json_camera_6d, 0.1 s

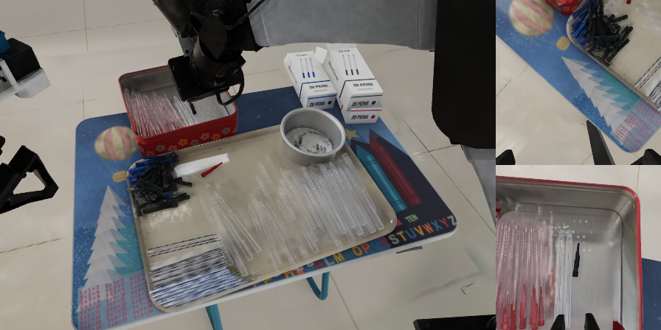R -88 -136 613, -29 9 95, 89 -34 31, 16. L -258 6 389, 18 30 94, 85 43 -30, 94. Camera 491, 4 -63 -78
{"right": {"position": [-0.088, -0.136, 0.613], "rotation": [-0.354, -0.935, -0.020, 0.888, -0.343, 0.305], "gripper": 0.016}, "left": {"position": [-0.258, 0.006, 0.389], "rotation": [0.492, -0.852, 0.181, 0.852, 0.429, -0.300], "gripper": 0.094}}

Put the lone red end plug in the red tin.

{"right": {"position": [-0.068, -0.125, 0.573], "rotation": [-0.319, -0.947, -0.044, 0.901, -0.318, 0.296], "gripper": 0.016}, "left": {"position": [-0.258, 0.006, 0.389], "rotation": [0.492, -0.852, 0.181, 0.852, 0.429, -0.300], "gripper": 0.094}}
